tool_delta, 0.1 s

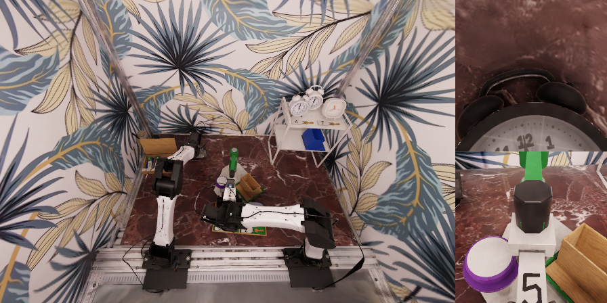R 31 714 336, 8 43 90, 100 0 -9, 20. L -182 861 657, -11 84 54, 99 3 16, 86. Camera 887, 2 79 62, 100 -3 0

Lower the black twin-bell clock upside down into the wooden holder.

R500500500500500500486 L497502454488511510482
